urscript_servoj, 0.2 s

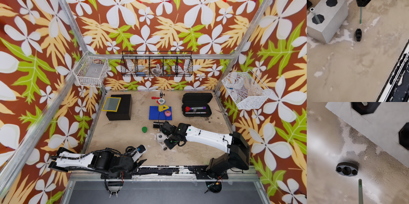R joints 59 89 66 -56 1 20, 159 -40 94, 10 15 -98, 64 -76 -5, 7. L joints -95 23 32 -54 -27 -25, 64 130 157, 40 -66 -63, -85 -52 0, 52. Camera -125 60 896, 63 1 -78, 0 -100 -1
servoj([1.0301, 1.5609, 1.1450, -0.9709, 0.0172, 0.3443]) # right
rq_move(234) # right
servoj([-1.6570, 0.4065, 0.5594, -0.9386, -0.4737, -0.4333]) # left
rq_move(110) # left

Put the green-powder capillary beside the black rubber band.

servoj([1.0435, 1.5742, 1.1421, -0.9337, 0.0162, 0.3490]) # right
rq_move(243) # right
rq_move(111) # left
